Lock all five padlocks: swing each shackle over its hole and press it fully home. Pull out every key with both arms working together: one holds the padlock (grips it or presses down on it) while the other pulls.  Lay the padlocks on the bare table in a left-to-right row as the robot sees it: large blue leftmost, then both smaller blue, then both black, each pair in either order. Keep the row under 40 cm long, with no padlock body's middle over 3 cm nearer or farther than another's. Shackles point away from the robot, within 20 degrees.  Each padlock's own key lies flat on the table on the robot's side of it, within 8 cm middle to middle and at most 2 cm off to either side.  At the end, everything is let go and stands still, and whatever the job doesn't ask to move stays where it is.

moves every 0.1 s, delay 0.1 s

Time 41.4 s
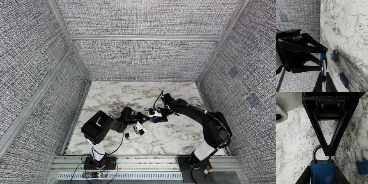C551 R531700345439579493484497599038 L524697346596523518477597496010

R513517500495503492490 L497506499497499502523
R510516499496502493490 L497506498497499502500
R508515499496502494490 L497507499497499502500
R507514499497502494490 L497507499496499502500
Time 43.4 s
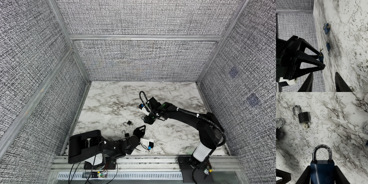C551 R517702345463592514562513578038 L514697329551528582485596477037

R492512510496534488490 L474505504500460502500
R494512509496534487490 L473507504501461504500
R497512509496534487490 L474507504501465505500
R499512508497534486490 L472507503502469506500
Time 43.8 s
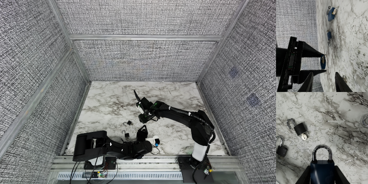C551 R510702346473595517581513557038 L515696330523528593497596472037

R503512507497533486490 L471507502502478507500
R505512506497533485490 L472505501503486508500
R509512505497533485490 L474505503504492508500
R512513505497532485490 L480503507504494507500
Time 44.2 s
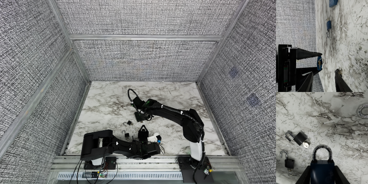C551 R505701348484597517595510531038 L512698330505530595501595470037

R515513503498526486490 L484503511504495506500
R517513503499520487490 L485504512504496506500
R517512503501515487490 L485505513503497506500
R515512504502511488490 L487505512503497506500
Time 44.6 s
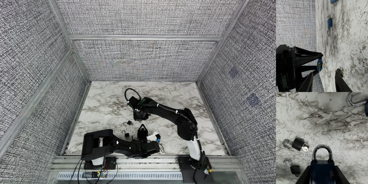C551 R505702348493599514599506508038 L511698333504529596502596471037

R513512504502508489490 L490504508502498506500
R512512504503505490490 L491505508502498506500
R512512505503503490490 L491506508501499506500
R511511506504502491490 L489507508501498506500
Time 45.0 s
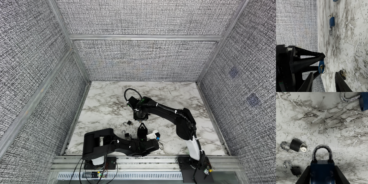C551 R506702347496599513600504501038 L511698335503527596502596473037

R510511506504501491490 L490507505500499506500
R510511506504501491490 L491506502500499505500
R510511506504501491490 L490507501500499505500
R510511506504501491490 L489507501500498506500
